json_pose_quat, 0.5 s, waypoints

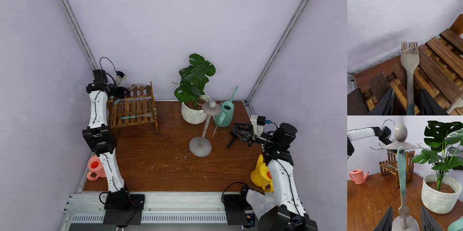R 262 -236 325, 53 84 -4, 84 -54 -1, 38. L 560 357 285, 68 -34 -64, -45 -89 -1, 38. Camera -116 52 883, 63 0 -78, 0 -100 0
{"right": {"position": [0.262, -0.236, 0.325], "rotation": [0.336, -0.632, -0.346, -0.606], "gripper": 0.038}, "left": {"position": [0.560, 0.357, 0.285], "rotation": [0.096, 0.881, -0.213, 0.411], "gripper": 0.038}}

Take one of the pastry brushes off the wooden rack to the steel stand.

{"right": {"rotation": [0.336, -0.633, -0.345, -0.606]}, "left": {"position": [0.559, 0.356, 0.282], "rotation": [0.101, 0.884, -0.210, 0.405], "gripper": 0.000}}
